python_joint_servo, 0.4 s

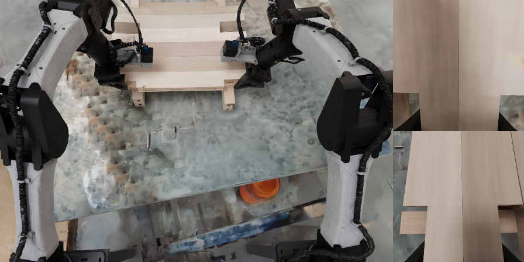R joints 7 138 119 -65 -35 -80, 473 -142 63, 0 58 -81, 100 -1 0, 63. L joints -11 142 132 -77 14 79, 476 170 66, 1 -25 -97, -100 1 -1, 64. Camera 56 6 723, 36 -4 -93, -4 -100 3
right.servo_j([0.127, 2.415, 2.075, -1.133, -0.616, -1.405])
right.gripper.move(0.063)
left.servo_j([-0.186, 2.483, 2.307, -1.343, 0.248, 1.387])
left.gripper.move(0.064)

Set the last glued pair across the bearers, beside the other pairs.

right.servo_j([0.127, 2.422, 2.084, -1.147, -0.614, -1.401])
right.gripper.move(0.083)
left.servo_j([-0.186, 2.480, 2.271, -1.320, 0.272, 1.380])
left.gripper.move(0.083)
